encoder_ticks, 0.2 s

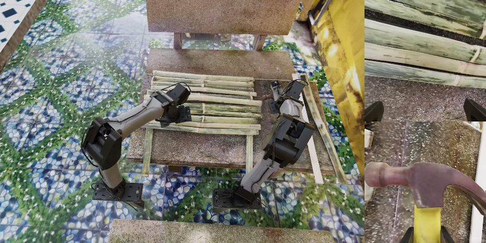R joints -27 110 78 -21 0 -43, 445 -478 82, 53 -25 -81, 17 -90 39, 26. L joints -39 101 81 -53 1 -51, 310 15 113, 22 -19 -96, 18 -96 23, 91. Camera -126 -23 930, 47 2 -88, 6 -100 1
1743,3301,2936,1809,2048,1554,26,1608,3198,2975,1449,2063,1469,91

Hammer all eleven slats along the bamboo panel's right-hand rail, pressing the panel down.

1675,3257,2882,1781,2007,1786,0,1608,3168,2994,1426,2056,1472,92
